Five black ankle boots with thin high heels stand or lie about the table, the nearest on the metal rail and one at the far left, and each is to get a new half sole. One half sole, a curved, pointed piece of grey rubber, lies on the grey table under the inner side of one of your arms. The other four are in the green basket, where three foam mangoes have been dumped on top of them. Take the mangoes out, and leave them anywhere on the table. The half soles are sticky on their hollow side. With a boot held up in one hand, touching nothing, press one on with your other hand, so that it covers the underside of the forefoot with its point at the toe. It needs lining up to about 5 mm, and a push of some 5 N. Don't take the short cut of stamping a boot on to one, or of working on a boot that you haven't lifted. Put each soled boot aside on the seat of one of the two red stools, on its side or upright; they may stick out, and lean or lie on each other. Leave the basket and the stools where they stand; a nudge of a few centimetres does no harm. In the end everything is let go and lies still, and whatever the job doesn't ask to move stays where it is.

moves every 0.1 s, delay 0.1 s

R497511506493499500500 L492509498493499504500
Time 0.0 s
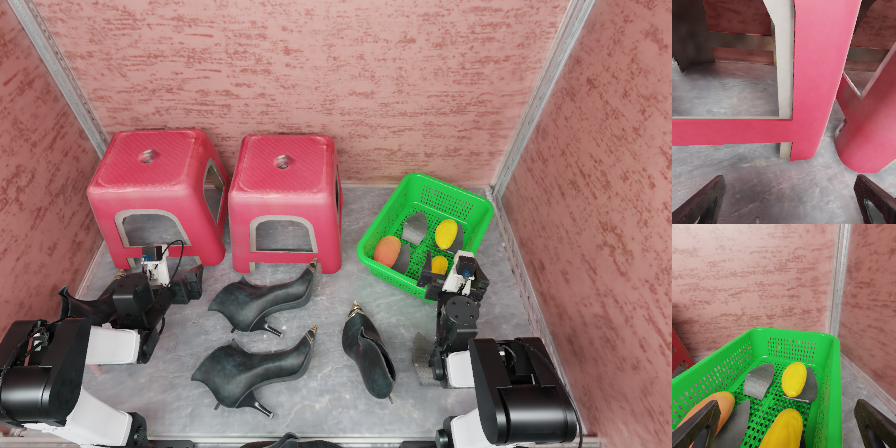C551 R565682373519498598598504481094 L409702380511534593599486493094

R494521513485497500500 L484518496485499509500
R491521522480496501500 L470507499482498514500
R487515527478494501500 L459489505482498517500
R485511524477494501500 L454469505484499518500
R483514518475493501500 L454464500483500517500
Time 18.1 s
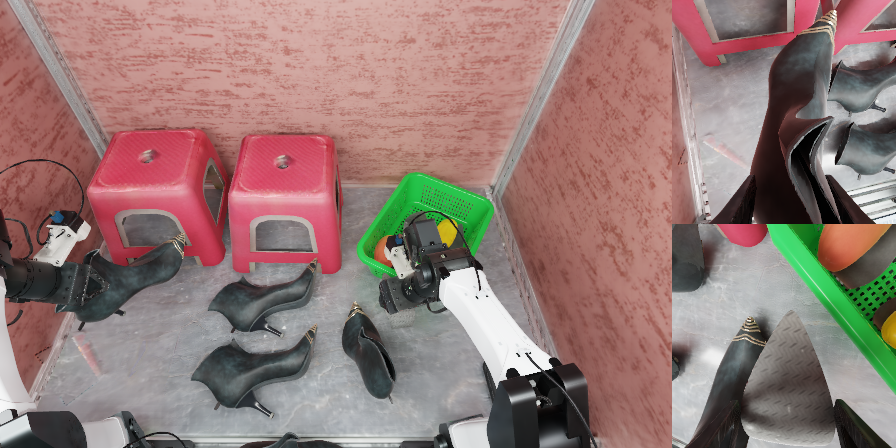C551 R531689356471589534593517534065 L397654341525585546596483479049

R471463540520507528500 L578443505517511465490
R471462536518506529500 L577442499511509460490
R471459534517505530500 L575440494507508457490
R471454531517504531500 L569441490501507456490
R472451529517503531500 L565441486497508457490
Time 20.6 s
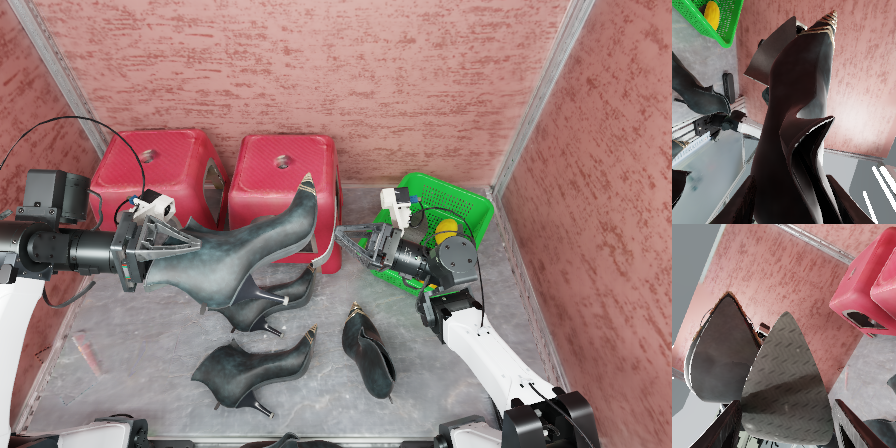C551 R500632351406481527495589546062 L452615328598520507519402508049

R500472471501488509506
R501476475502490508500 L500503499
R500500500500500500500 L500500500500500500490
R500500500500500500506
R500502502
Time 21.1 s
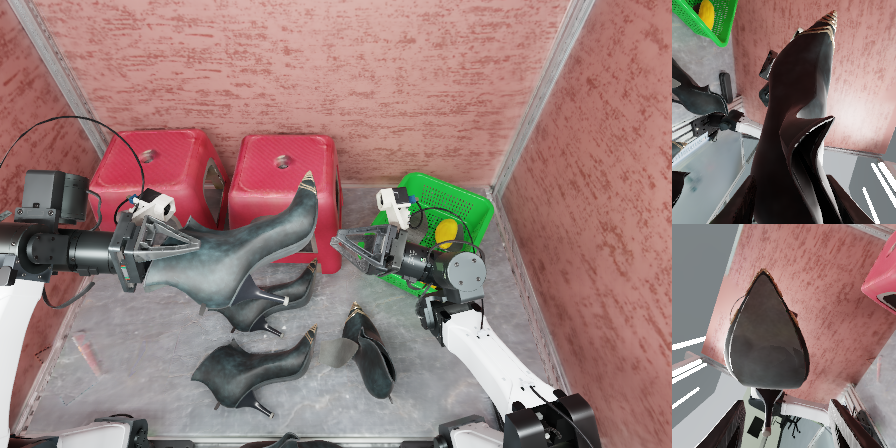C551 R500626345405474517483590541056 L452615328598519506518402507049

hold
R500498499502500501506
R501498499
R501498500
R501497499502500501506
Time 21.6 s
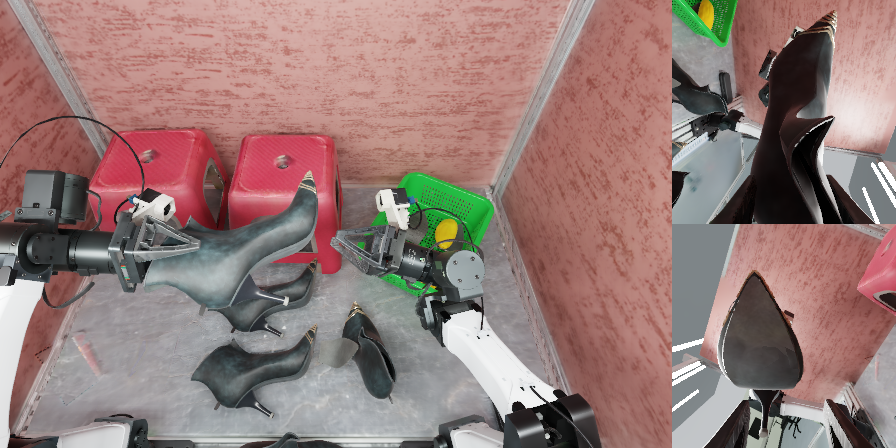C551 R500626345405474518483590541051 L452615328598519506518402507049

R500498500
hold
R500499501501501500506
hold
hold
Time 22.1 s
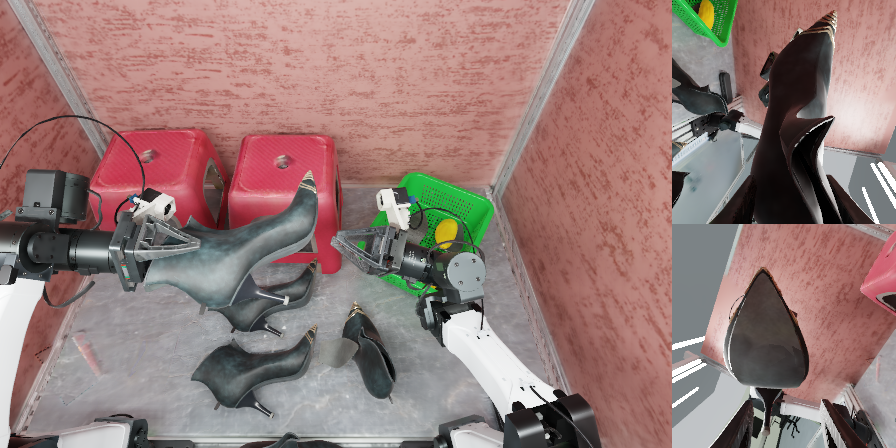C551 R500625344405473517483589542045 L452615328598519506518402507049

R500501502500501500506
hold
hold
R500501502499500500506
hold
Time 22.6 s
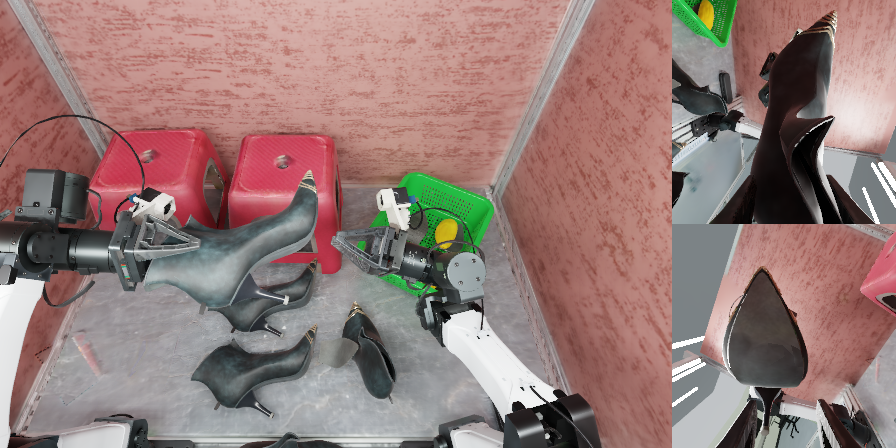C551 R500625344405473517483589543039 L452615328598519506518402507049

hold
R500500501499500500506
hold
hold
R500499500500500500506
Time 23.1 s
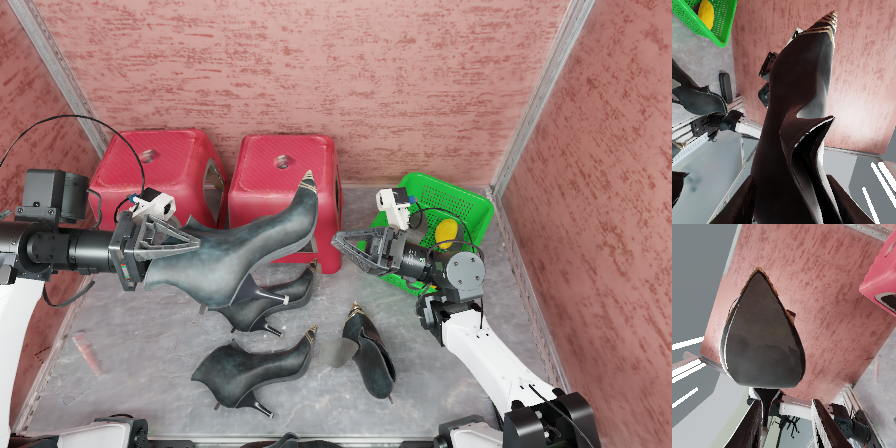C551 R500626344405474517483589542034 L452615328598519506518402507049

hold
hold
R500499500500500500506
hold
hold
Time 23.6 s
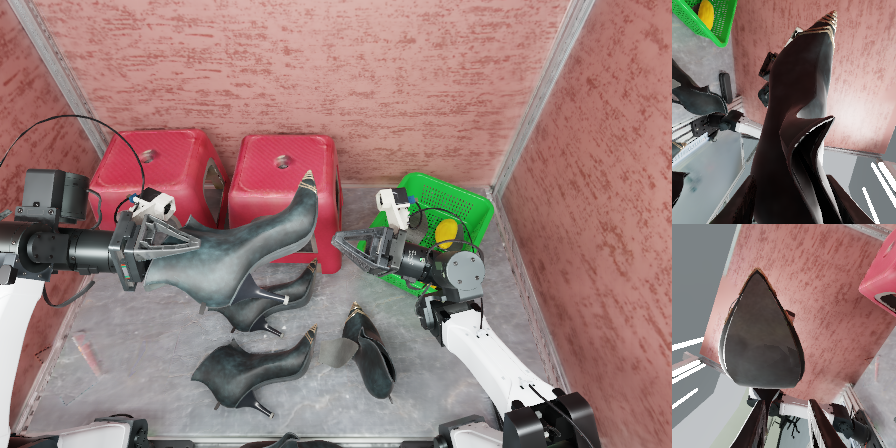C551 R500626345405474517483589542028 L452615328598519506518402507049

R500498499501500500506
R500498499
R500498499
R500498499501500500506
R500498499
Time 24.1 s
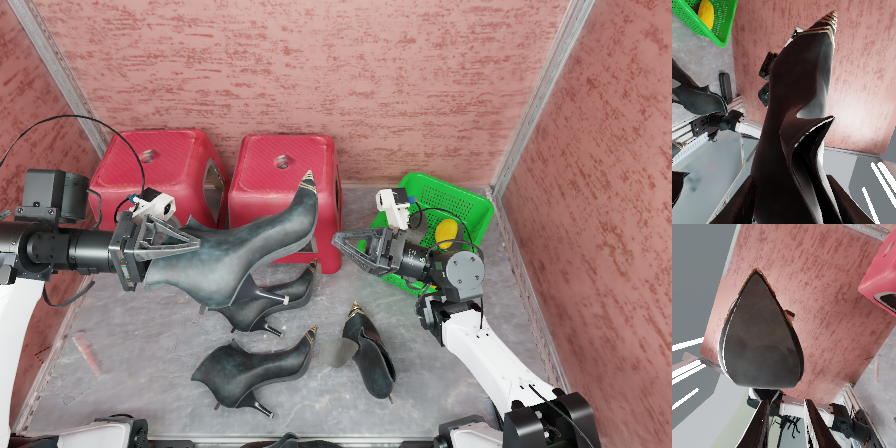C551 R500626345405474517483589542022 L452615328598519506518402507049

R501498499
R500498499501500500506
R500498499
R501498499
R501498499501500500506
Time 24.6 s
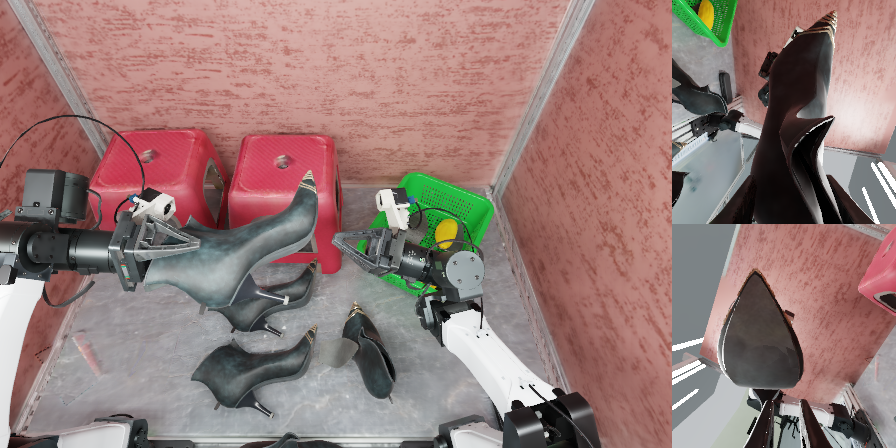C551 R500626345405474517483589541016 L452615328598519506518402507049

R500498499
R500498499
R500498499501500500506
hold
hold
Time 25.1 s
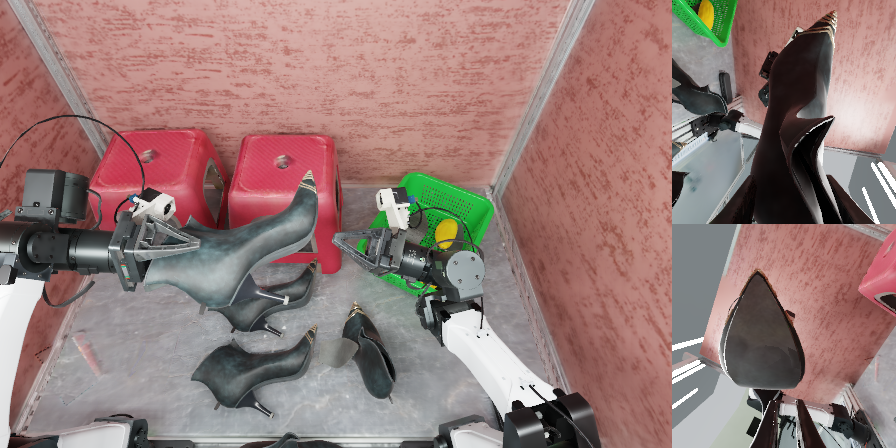C551 R500626345405474517483589542011 L452615328598519506518402507049

R500500500500500500506
hold
hold
R500500500500500500506
hold
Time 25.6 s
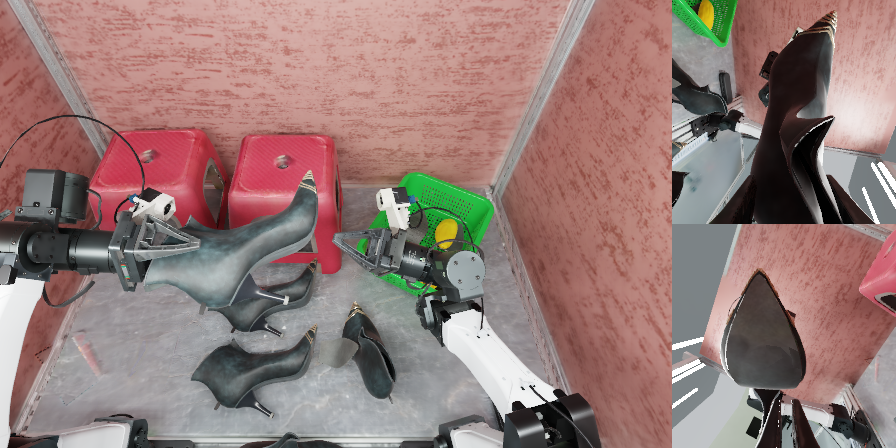C551 R500626345405474517483589542005 L452615328598519506518402507049

hold
R500500500500500500506
hold
hold
R500500500500500500506
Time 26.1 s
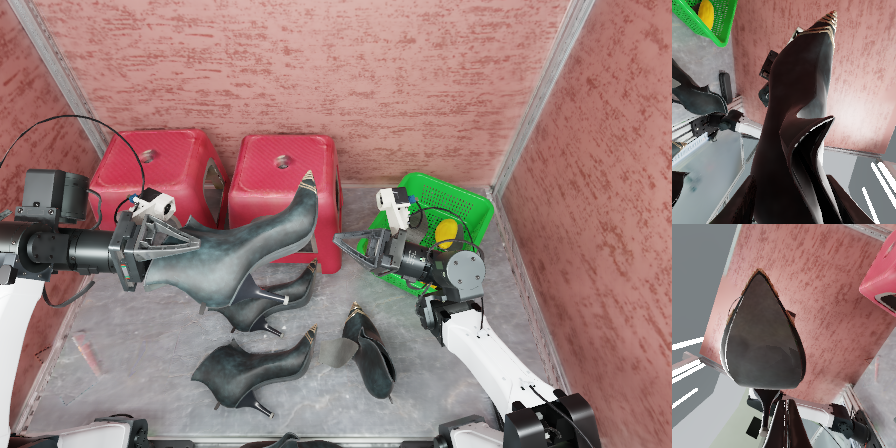C551 R500626345405474517483589542000 L452615328598519506518402507049

hold
R508499492502497500500
R516498484503495501500
R528501500500501502514
R537508519496507503505
R537509552491516503506
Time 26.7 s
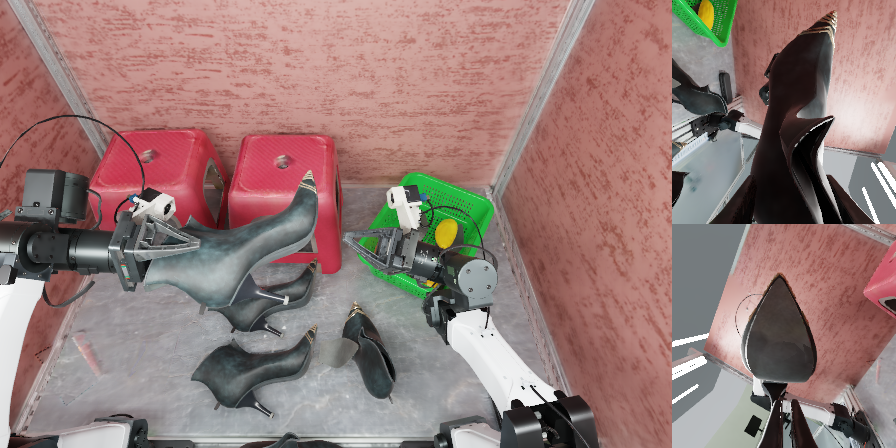C551 R507623345406471520483587546008 L452615328598519506518402507049

R534508577487521504500
R531502589487524504516
R532498594489528503511
R535507595488530500516
R537516597486532497511
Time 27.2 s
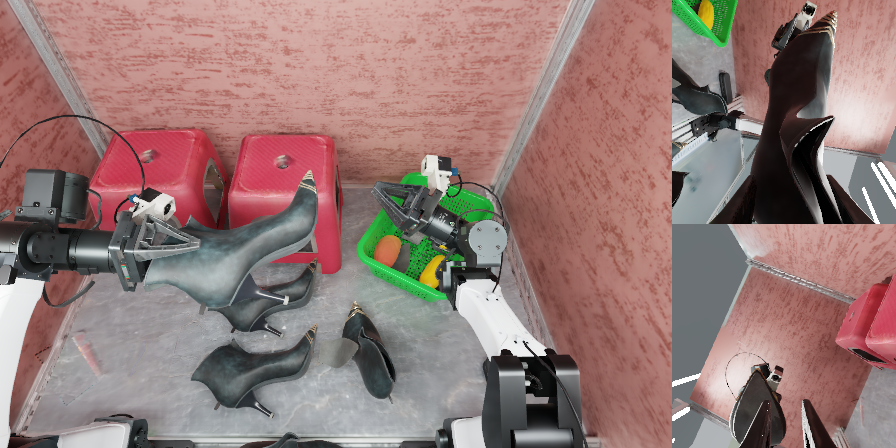C551 R518621372415471545490591541023 L452615328598519506518402507049

R541529596484533493516
R543538594482534490511
R547551588480534484516
R550559583478534480511
R553569572475532474516
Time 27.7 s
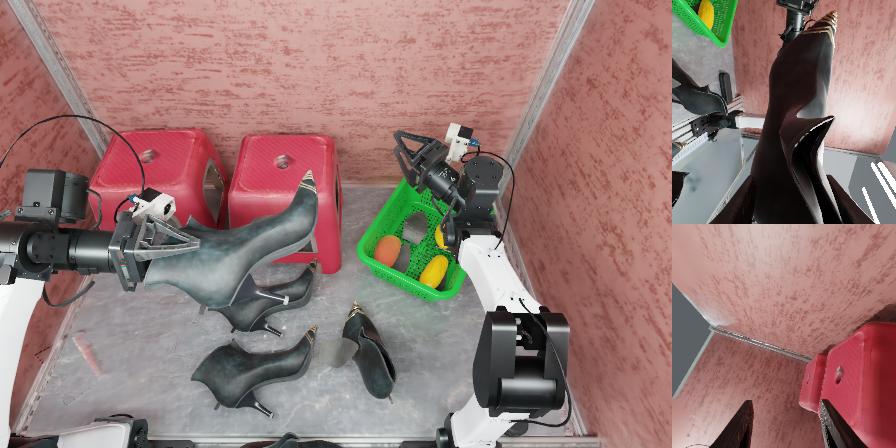C551 R532625406438487577513595527048 L452615328598519506518402507049

R555577562473530471510
R555584547470526466516
R556588535468522464511
R555590520466517462515
R554589508464513461509
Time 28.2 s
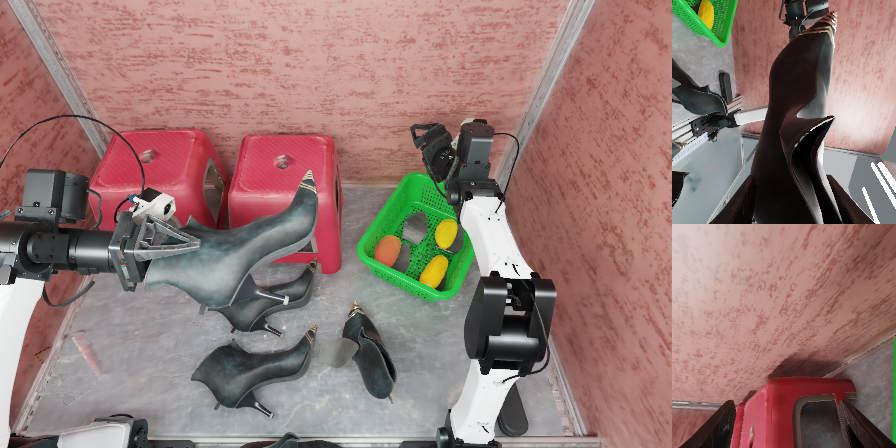C551 R552647428473532591554583487076 L452615328598519506518402507049

R552587494462509461505
R550584484461505461500
R548580474460501462500
R547577467459498463500
R544572467461495466500
